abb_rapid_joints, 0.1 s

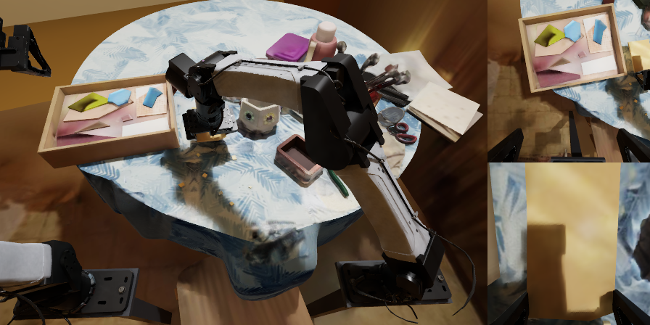R joints 48 140 121 -57 10 35, 375 69 44, 29 7 -95, 21 -98 -1, 81. L joints 14 77 98 -84 7 11, 276 356 308, 45 -1 -89, 2 -100 2, 95. Camera -84 8 558, 57 -4 -82, -4 -100 2
T_ROB_R: MoveAbsJ [48.3,139.5,121.0,-57.0,10.0,34.6], vmax, fine, tool0;
T_ROB_R: g_MoveTo 80.5;
T_ROB_L: MoveAbsJ [14.0,77.4,97.7,-84.2,6.8,10.6], vmax, fine, tool0;
T_ROB_L: g_MoveTo 94.6;

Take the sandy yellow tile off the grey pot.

T_ROB_R: MoveAbsJ [48.8,140.8,117.1,-50.2,12.2,37.0], vmax, fine, tool0;
T_ROB_R: g_MoveTo 39.2;
